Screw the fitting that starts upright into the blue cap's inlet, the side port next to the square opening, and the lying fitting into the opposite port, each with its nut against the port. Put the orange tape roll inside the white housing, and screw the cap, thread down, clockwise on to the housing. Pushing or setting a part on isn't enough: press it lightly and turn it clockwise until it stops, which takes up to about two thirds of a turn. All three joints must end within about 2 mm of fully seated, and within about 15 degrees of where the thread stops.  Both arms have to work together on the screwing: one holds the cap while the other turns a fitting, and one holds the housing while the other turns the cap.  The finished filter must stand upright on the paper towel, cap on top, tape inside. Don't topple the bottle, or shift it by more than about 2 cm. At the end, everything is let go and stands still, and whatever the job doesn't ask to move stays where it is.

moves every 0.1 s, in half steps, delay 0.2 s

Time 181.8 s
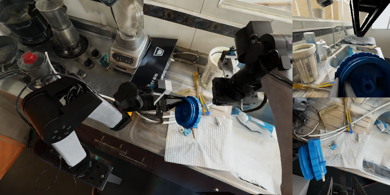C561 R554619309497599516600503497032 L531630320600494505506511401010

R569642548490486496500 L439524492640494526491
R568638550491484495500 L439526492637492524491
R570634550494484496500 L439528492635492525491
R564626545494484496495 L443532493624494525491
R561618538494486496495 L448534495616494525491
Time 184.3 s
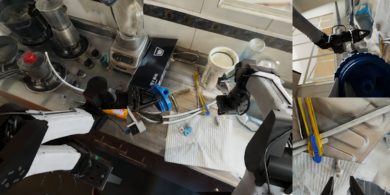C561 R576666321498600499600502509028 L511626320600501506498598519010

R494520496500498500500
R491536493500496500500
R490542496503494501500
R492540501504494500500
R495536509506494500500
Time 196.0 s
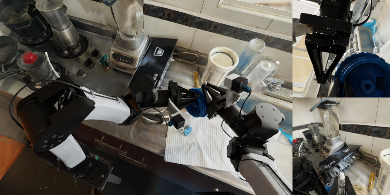C561 R545620329449505586586512550012 L543628321600503505499595470010

R504496505 L501492508
R504496505 L501492508
R504496505 L502494506
R504496505 L502494506
R503498503 L500496504
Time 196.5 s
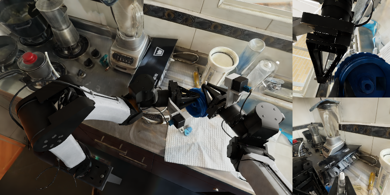C561 R545620330450505586586512549012 L543627322600503505499595468010

hold
hold
hold
hold
hold
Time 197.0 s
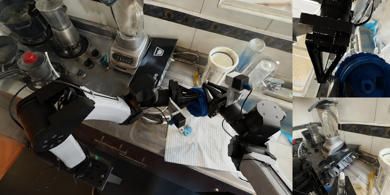C561 R545620330450507586586513549012 L543627322600503506499595468010

hold
R500500500502500499515
R502500499502500499515
R500500500502500499513
hold
R500496500 L500508496
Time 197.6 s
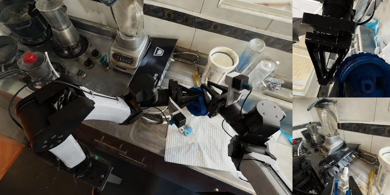C561 R545620330450508587586514548026 L543626323600501507501595469010

R500496500 L500508496
R504490494504500499509 L500508496
R506484489504500499509 L500508496
R508482484499502481512 L501512497510502503491
R510480481496504463508 L502518499519502503491
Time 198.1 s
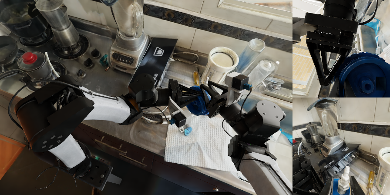C561 R545620330451507587586514548034 L543626323600501507501595469010

R508484484489502431500 L504528499534502504491
R509494490484498407500 L506538498545502505491
R506516489471486386500 L508552499553502509491
R503540481459476376500 L508558499558502509491
R504554473449460369500 L506554498555502508491
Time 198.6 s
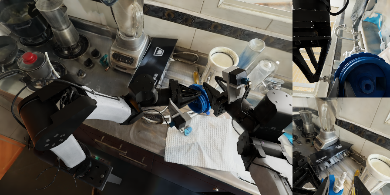C561 R548612329458526587585478547042 L544627323600500507501599489010

R507566465442446366500 L505550496552502507491
R509572458435426365500 L504542494542502507491
R511566448431412366500 L501538493533502506491
R511556442430402380500 L501534491519502505491
R512550435429398393500 L501532491509502505491
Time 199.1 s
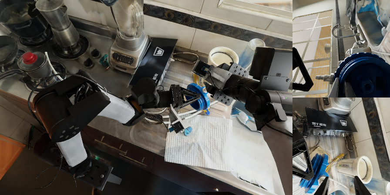C561 R548614332476573564529442577042 L545631324600500508499598520010

R514542434437414420500 L501534491500502506491
R515534436446432440500 L501536491499502507491
R512526439460458464500 L501536491497502508491
R509518449470476480500 L498532494497502508491
R505514459479488491500 L497520497496500506491
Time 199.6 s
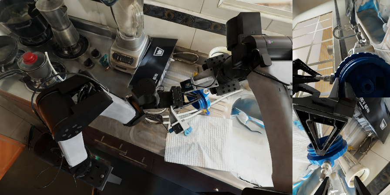C561 R549617330494593535466465587042 L545632323600500506499597525010

R502510473485494495500 L497510499
R499506481488496498500 L498508501
R498506484489498500500 L498506501
R497504486492498501500 L500506500
R496504491494500500500 L500506500
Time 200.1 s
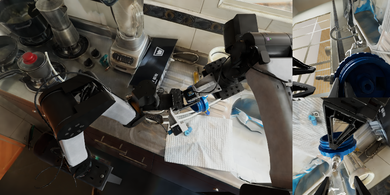C561 R550619325498596527458475587042 L545634323600502506497597524010

R496504495 L500504500
R497502499 L500504500
hold
hold
hold
